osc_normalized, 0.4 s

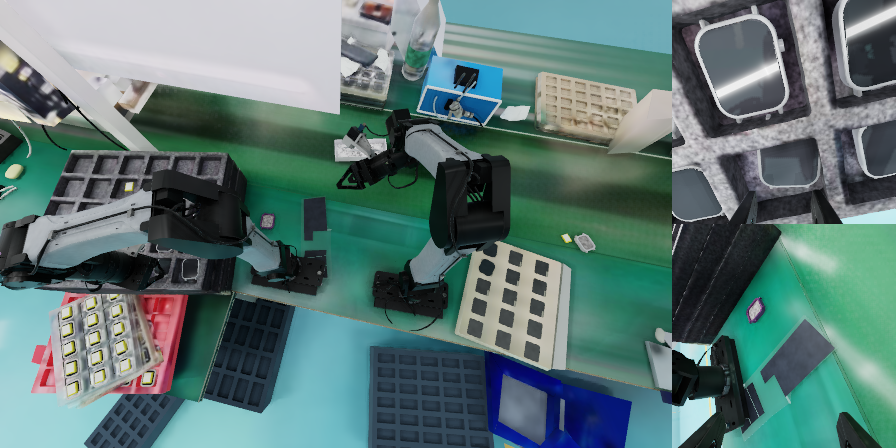R 237 48 129, -24 76 -60, 66 -33 -67, 72. L -85 437 167, 8 -2 -100, -9 -100 1, 36. Camera -120 14 765, 34 6 -94, 17 -98 0

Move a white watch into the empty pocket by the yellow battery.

[0.000, 0.000, 0.000, 0.000, 0.000, 0.000, -0.52, 0.000, -0.001, -0.001, 0.000, 0.000, 0.000, 0.25]
